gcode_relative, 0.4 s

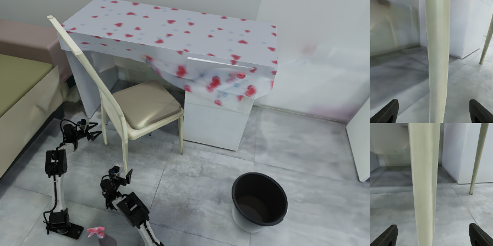R 359 61 191, 100 -8 -1, -8 -100 1, 81. L 597 367 191, 73 -69 0, -69 -73 0, 81. Camera -325 -431 1453, 67 15 -73, 27 -96 5

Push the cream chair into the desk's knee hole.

T1 G91 G1 X22.2 Y0.6 Z-0.5 A0.1 B0.1 C0.5 S20.6
T2 G91 G1 X15.9 Y-17.6 Z-1.3 A0.0 B0.1 C-0.5 S21.1
